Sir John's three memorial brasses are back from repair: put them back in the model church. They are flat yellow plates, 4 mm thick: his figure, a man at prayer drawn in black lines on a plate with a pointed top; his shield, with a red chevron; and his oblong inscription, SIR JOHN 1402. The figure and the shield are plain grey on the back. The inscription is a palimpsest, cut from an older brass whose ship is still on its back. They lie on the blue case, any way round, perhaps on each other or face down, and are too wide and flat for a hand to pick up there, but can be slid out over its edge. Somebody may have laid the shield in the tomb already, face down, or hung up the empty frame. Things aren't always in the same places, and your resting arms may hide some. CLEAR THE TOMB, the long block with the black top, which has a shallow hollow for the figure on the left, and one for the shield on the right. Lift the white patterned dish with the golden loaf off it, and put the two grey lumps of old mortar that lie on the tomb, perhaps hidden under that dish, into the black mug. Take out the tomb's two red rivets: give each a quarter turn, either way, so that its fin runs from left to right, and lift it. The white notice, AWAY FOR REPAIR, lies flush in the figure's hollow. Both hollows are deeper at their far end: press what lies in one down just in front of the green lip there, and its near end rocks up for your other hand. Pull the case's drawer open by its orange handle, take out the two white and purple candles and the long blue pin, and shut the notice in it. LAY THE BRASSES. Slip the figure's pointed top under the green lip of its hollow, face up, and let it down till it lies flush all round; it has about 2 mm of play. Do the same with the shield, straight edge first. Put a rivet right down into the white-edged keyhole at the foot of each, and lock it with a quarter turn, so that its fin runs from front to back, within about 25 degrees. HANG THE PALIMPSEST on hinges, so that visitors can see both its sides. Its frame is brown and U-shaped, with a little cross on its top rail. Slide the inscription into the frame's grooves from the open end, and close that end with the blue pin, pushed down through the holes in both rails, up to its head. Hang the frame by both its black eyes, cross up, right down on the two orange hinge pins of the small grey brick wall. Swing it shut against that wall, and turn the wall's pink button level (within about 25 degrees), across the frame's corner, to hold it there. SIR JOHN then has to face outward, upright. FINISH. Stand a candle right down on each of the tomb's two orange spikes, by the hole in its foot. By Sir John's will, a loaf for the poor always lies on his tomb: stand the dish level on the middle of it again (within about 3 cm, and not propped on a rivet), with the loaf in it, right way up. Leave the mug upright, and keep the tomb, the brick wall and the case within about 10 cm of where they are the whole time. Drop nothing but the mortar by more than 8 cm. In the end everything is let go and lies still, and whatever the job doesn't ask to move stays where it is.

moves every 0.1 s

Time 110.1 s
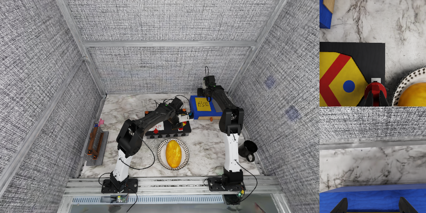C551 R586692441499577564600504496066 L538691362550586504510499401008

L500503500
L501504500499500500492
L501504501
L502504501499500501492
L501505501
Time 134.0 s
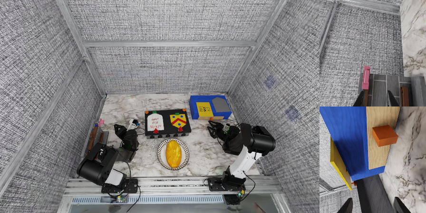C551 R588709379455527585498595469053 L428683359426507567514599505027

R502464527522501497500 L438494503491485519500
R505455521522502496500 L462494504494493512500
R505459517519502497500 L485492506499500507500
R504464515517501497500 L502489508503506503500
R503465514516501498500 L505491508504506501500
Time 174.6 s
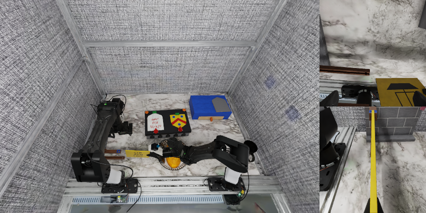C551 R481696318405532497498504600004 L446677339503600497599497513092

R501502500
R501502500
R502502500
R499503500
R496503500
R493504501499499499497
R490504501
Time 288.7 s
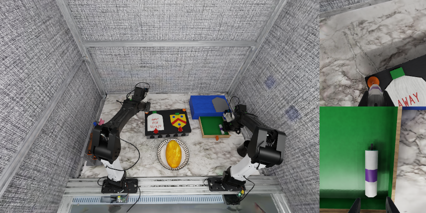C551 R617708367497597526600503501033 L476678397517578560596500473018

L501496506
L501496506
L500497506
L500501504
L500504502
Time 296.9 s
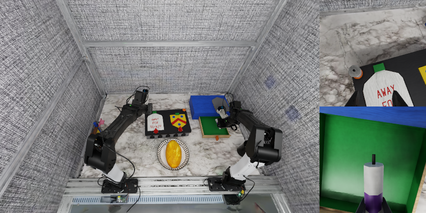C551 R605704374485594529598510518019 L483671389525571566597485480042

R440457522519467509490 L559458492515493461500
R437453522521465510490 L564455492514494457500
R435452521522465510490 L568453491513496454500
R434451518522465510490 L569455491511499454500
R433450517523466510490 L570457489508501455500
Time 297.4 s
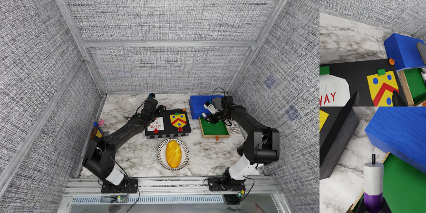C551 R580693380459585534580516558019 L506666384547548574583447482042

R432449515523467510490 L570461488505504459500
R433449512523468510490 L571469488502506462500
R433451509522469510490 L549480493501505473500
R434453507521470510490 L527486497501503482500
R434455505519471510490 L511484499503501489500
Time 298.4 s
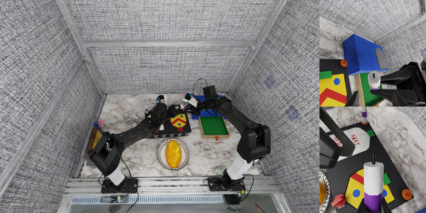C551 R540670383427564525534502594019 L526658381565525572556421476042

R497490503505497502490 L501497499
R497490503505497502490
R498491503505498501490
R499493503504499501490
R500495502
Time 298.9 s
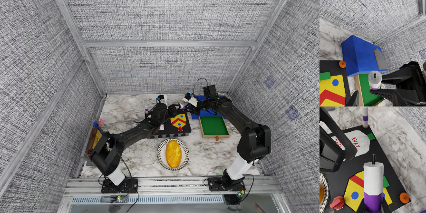C551 R539669384426562525532499595019 L526658381565524572556421476042

R500497501
R501498500
R501498500
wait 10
L504501504
L509503509
L513504512
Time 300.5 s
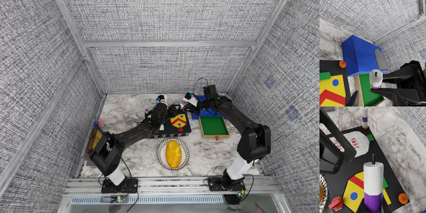C551 R539668384426562526532499595019 L527658381565524572556421476042

L515505515
L514504514
L510501511
L509499510
L510498511
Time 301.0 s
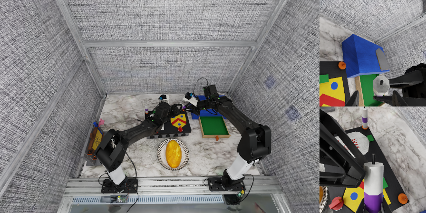C551 R539668384426562526532498595019 L530660384565526572557421477042

L511499512
L512500513
L510499511
L509498509
L507497508
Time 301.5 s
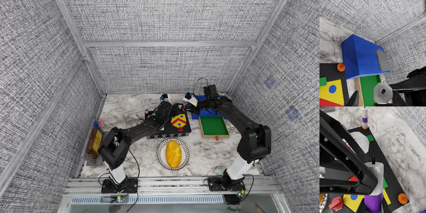C551 R539668384426562526532498595019 L532661386565526572557421477042

L506496507
L506496507
L505497507
L505497507
L504498506
L502498503
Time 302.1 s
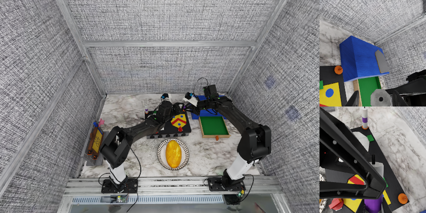C551 R539668384426562526532498595019 L533661387565525572557421476042

L501498502
hold
hold
hold
hold
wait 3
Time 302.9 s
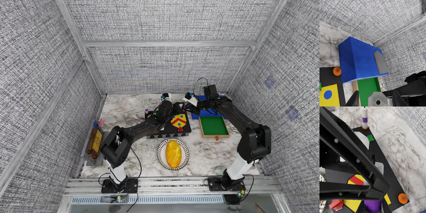C551 R539668384426562526532498595019 L533660387565524572556421475042

L500501500500500501460
L500501500500500501460
L499501500500499501478
L499502500499499501482
L499502500499499501482
L498502500499499501482
L498502500
L499502500
L499502500
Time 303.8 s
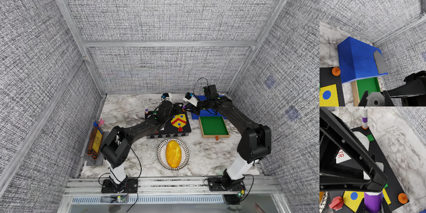C551 R540668384426562526532498595019 L534660387565523572556421475018

L498502500
L498502500
L498502500
L498502500
L499502500
L498502500
L499502500
L499502500
L499502500
L499502500
L499502500
L499502500
L499502500
L499502500
L499502500
L499502500
L499502500
L499502500
L499502500
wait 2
L500502499
R500500500500500500516
R500500500500500500516
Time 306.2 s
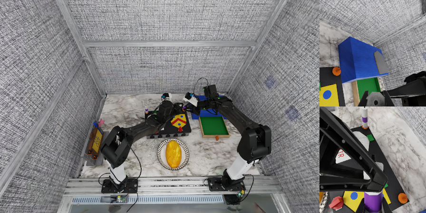C551 R540668384426562526532498595026 L533661387564526573558422477018

R500500500500500500514
L504493498503503497490
L506488498504504496490
L506488498504504495490
L507487498504504495490
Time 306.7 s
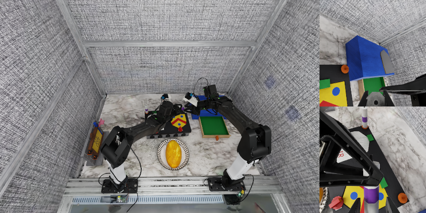C551 R540668384426562526532498595033 L532663387562528573560423479018

L506489498503503496490
L504492499502503497490
L502495499
L501497500
hold
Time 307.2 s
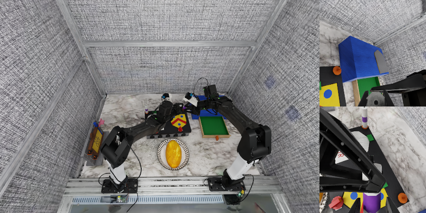C551 R540668384426562526532498595033 L534660387565524572557421475018

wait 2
R508493497
R516486493
R523480490
R526473487
R523492493502505502500 L505504509506503513490
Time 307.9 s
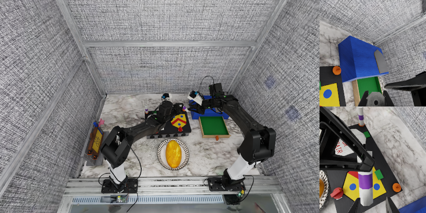C551 R547664384427562529535497594033 L534660387565524572557422475018

R520515501502512504500 L511508517511506526490
R521541509501520505500 L517512526516510536490
R525552520501526506500 L518522528517512543490
R531553528501530506500 L516533528517513547490
R535549531501531507500 L514539528516514548490
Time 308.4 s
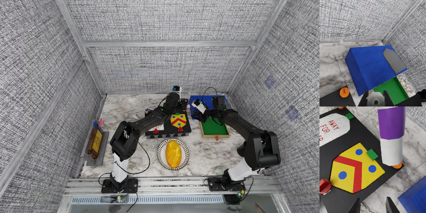C551 R557684383434562542557505582033 L543659397564534569576456452018

R526525528504522506500 L513541529517514546490
R515509522505514504500 L512542530517514543490
R506499517505507502500 L505541522512510533490
R503501509503504501500 L499538514506506523490
R503506505 L494534507502503514490
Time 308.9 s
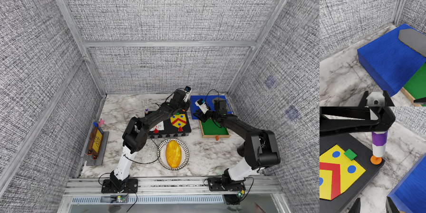C551 R561686389438557555568504573033 L550670404559546566576496435018

R502508502 L494527506501500508490
R502508501 L494522506500499505490
R501507500 L494521506499498504490
R501505500 L494518506499498503490
R501502500 L495517507499498502490
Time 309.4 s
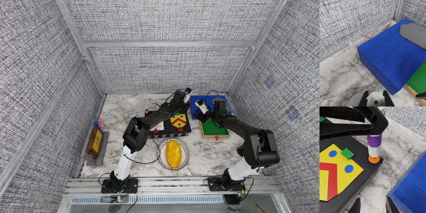C551 R562688389439557555569504572033 L550672404559547566575499434018

L495517507499497502490
L495516507499497502490
L495515506499497502490
L496511504
L497504502
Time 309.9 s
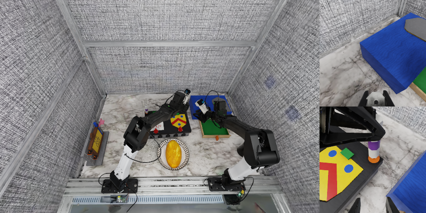C551 R562688389439557555569504572033 L548677405556550566576500435018

hold
L501496500
L501497500
L501498499
L501498499
L500498499
L500498499
L500498499
L500498499
hold
L500498499
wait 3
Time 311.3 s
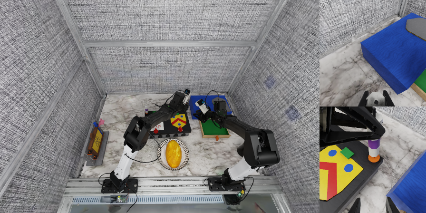C551 R562688389439557555570504572033 L548677405556549567577500436018

L501498500
L500498500
L500500500
L499502500499501501490
L500504500
L500505500
L500507500
L500509500
L500512501
L501514501
L501513502
L501515502
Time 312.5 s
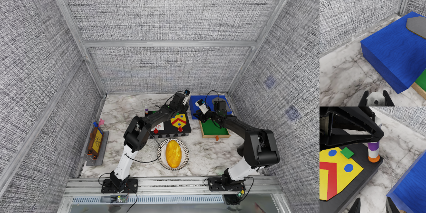C551 R562688389439557555570504572033 L548678405556549567577500436018

L501517501500501500490
L501518501
L501517501
L501514501
L501513501
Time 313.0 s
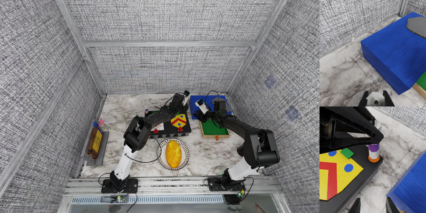C551 R562688389439557555570504572033 L548680405556548568577501436018

L501513501
L501513501
L501513501
L501512501
L500509501
L500504500
L500504500
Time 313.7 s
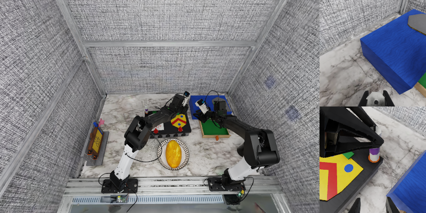C551 R562688389439557555569504572033 L548682406556548567577501436018

L500503500
L500503500
L500504500
L500503500
L500503500
L500503500
L500503500
L500503500
L500503500
L500503500
L500500500
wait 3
L500500500500500500518
L500500500500500500518
L500500500500500500516
L500492500
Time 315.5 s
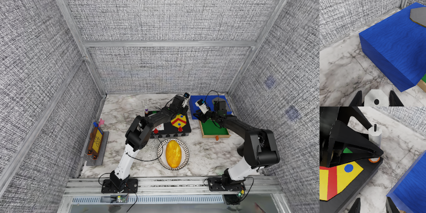C551 R562688389439557555569504572033 L548686406555551566576501435035

L500485500502500498500
L500484500502500498500
L500485500502500498500
L500485500502500498500
L500485500502500498500
L500485500502500498500
L500486500502500498500
L500487500
L500491500
L500496500
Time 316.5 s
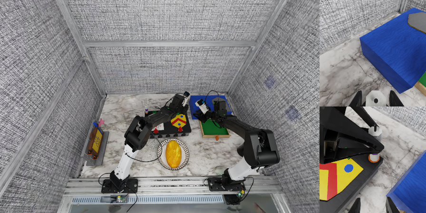C551 R562688389439557555569504572033 L548682406556549567576501435035

hold
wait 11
L494494493
L487487485
L481480478
L479473475
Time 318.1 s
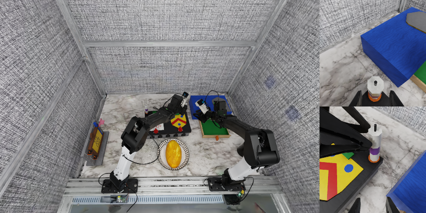C551 R562688389439557555569504572033 L545679402556549567576501435035

L474473472493493500495
L468482468484486503495
R494499493507499488495 L459495460475479505494
R488498486514499477495 L452507454469474508500
R484496479520499467494 L444516447468470510500
